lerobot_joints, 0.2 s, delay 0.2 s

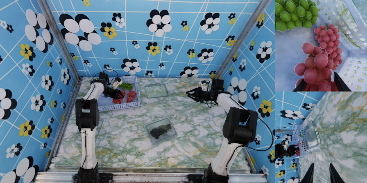R joints -11 117 86 -27 -51 27, 495 -271 125, 50 68 -54, -13 -55 -82, 29. L joints -1 136 115 -52 38 23, 519 198 60, 22 -61 -76, -54 -72 43, 39. Camera -95 73 900, 62 0 -79, 1 -100 1
{"right_j1.pos": -11.3, "right_j2.pos": 116.8, "right_j3.pos": 86.0, "right_j4.pos": -26.8, "right_j5.pos": -50.8, "right_j6.pos": 27.4, "right_grip.pos": 30, "left_j1.pos": -1.1, "left_j2.pos": 136.1, "left_j3.pos": 114.6, "left_j4.pos": -51.7, "left_j5.pos": 38.5, "left_j6.pos": 22.8, "left_grip.pos": 41}

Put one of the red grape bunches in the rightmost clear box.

{"right_j1.pos": -12.0, "right_j2.pos": 116.7, "right_j3.pos": 86.5, "right_j4.pos": -25.2, "right_j5.pos": -54.0, "right_j6.pos": 26.2, "right_grip.pos": 32, "left_j1.pos": -0.4, "left_j2.pos": 132.9, "left_j3.pos": 115.5, "left_j4.pos": -53.4, "left_j5.pos": 39.3, "left_j6.pos": 24.1, "left_grip.pos": 36}
